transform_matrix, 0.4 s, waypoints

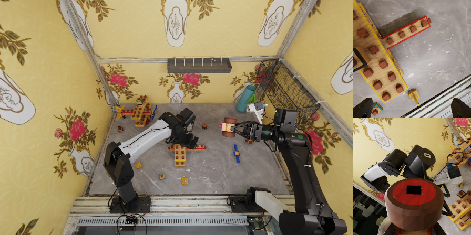R 211 -166 396, 21 98 -5, 72 -19 -67, 31. L 250 15 200, 10 -31 -95, -45 -86 23, 88. Camera -141 58 882, 65 1 -76, 0 -100 -2
right matrix: 0.664 0.718 0.209 0.211 -0.103 -0.189 0.977 -0.166 0.741 -0.670 -0.052 0.396; gripper: 0.031
left matrix: 0.889 -0.447 0.098 0.250 -0.400 -0.864 -0.307 0.015 0.222 0.234 -0.947 0.200; gripper: 0.088

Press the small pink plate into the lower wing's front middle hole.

right matrix: 0.675 0.707 0.211 0.212 -0.103 -0.193 0.976 -0.167 0.731 -0.680 -0.057 0.394; gripper: 0.000
left matrix: 0.913 -0.131 0.387 0.280 -0.112 -0.991 -0.072 0.044 0.393 0.022 -0.919 0.159
